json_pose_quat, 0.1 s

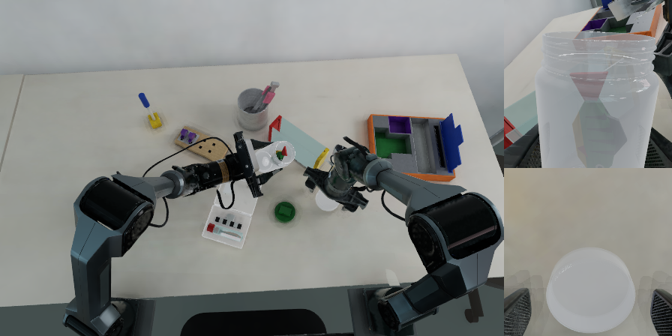R 269 -214 29, -1 0 -100, -58 -81 0, 87. L 357 -68 97, 35 -89 -30, -91 -25 -34, 63. Camera 10 -5 860, 39 -1 -92, -5 -100 -1
{"right": {"position": [0.269, -0.214, 0.029], "rotation": [0.000, 0.952, -0.305, -0.004], "gripper": 0.087}, "left": {"position": [0.357, -0.068, 0.097], "rotation": [0.239, 0.575, -0.564, 0.542], "gripper": 0.063}}

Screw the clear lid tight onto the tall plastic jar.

{"right": {"position": [0.269, -0.214, 0.022], "rotation": [-0.001, 0.951, -0.309, -0.004], "gripper": 0.088}, "left": {"rotation": [0.239, 0.575, -0.564, 0.543], "gripper": 0.023}}
